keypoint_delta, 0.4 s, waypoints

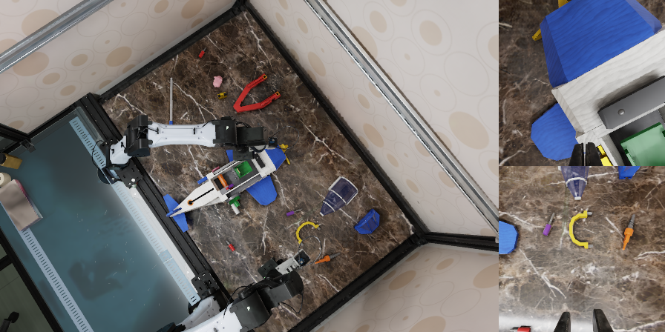R 110 1089 -129, 39 85 35, 65 0 -76, 17. L -2 1221 247, 24 97 1, 3 0 -100, 2. Camera 1346, 0 99 15, 100 0 0

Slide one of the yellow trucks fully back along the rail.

R500500500503500497497500503 L493510493502500507502500497
